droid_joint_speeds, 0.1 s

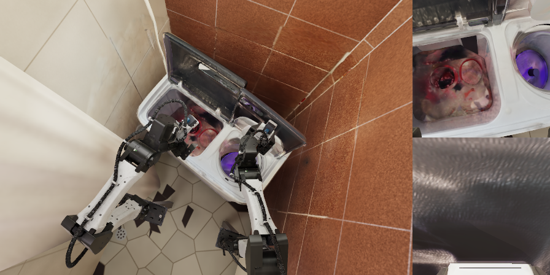R joints 21 92 55 15 39 14, 457 -167 602, 90 -33 -30, -34 -94 0, 60. L joints -14 74 72 -51 11 13, 322 116 638, 55 -33 -77, -51 -86 0, 94. Camera 131 -22 1392, 27 9 -96, 32 -95 0

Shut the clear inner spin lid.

[0.29, -0.40, -0.30, -0.35, 0.22, 0.29, 0.38, 0.00, 0.00, 0.00, 0.00, 0.00, 0.00, 0.00]
